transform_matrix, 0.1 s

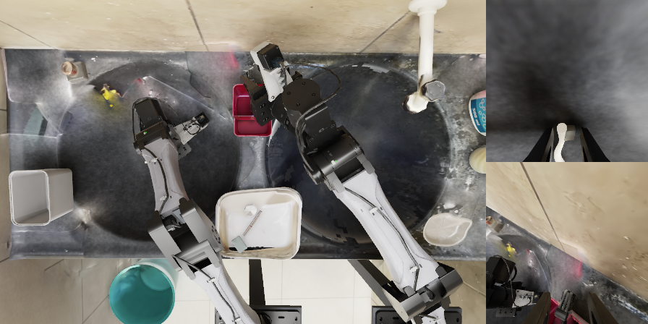R 564 204 165, 62 56 -55, 56 -81 -19, 38. L 433 418 -158, -4 2 -100, -81 -59 2, 28. Camera 436 214 873, -6 1 -100, 0 -100 -1
right matrix: 0.553 0.556 0.620 0.564 0.187 -0.808 0.558 0.204 0.812 -0.193 -0.551 0.165; gripper: 0.038
left matrix: 0.592 -0.805 -0.039 0.433 -0.805 -0.593 0.022 0.418 -0.041 0.018 -0.999 -0.158; gripper: 0.028

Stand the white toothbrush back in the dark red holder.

right matrix: 0.573 0.558 0.600 0.561 0.188 -0.802 0.566 0.203 0.798 -0.211 -0.565 0.160
left matrix: 0.597 -0.801 -0.041 0.432 -0.801 -0.598 0.021 0.419 -0.042 0.020 -0.999 -0.160; gripper: 0.020
